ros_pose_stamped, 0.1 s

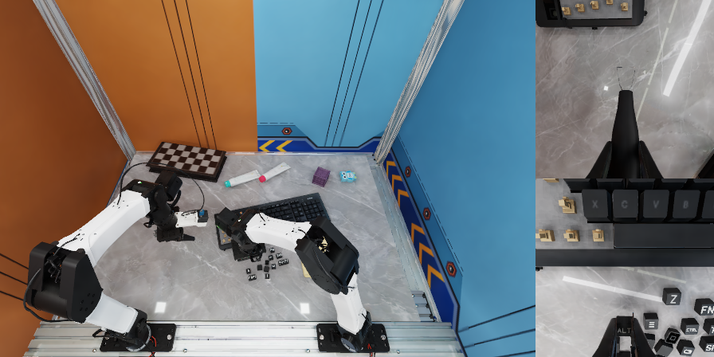R 244 2 34, 14 2 -99, 25 -97 2, 14. L 265 222 125, 3 -9 -100, -97 -23 -1, 23. Camera -124 -59 885, 64 0 -77, 0 -100 0
right_pose: {position: {x: 0.2442, y: 0.0018, z: 0.0335}, orientation: {x: -0.990, y: -0.126, z: -0.070, w: 0.001}}
right_gripper: {position: 0.0142}
left_pose: {position: {x: 0.2649, y: 0.2219, z: 0.1251}, orientation: {x: 0.784, y: -0.620, z: 0.037, w: 0.026}}
left_gripper: {position: 0.0233}

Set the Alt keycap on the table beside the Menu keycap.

right_pose: {position: {x: 0.2422, y: 0.0008, z: 0.0277}, orientation: {x: -0.989, y: -0.126, z: -0.076, w: 0.009}}
right_gripper: {position: 0.0108}
left_pose: {position: {x: 0.2650, y: 0.2219, z: 0.1250}, orientation: {x: 0.784, y: -0.620, z: 0.038, w: 0.026}}
left_gripper: {position: 0.0000}
